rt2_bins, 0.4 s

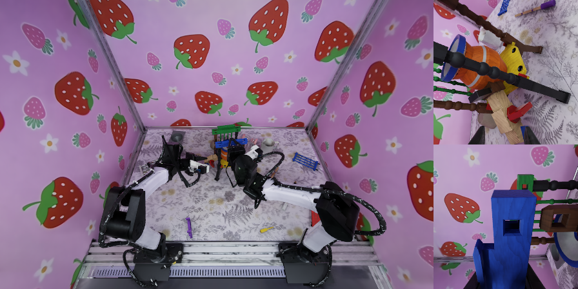R 380 -8 288, 98 17 -1, -1 1 -100, 34. L 361 120 164, 40 -80 -45, -66 9 -75, 36. Camera -124 55 882, 64 0 -77, 0 -100 -1

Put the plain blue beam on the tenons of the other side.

0 127 128 126 127 127 130 255 128 128 128 128 128 128 158
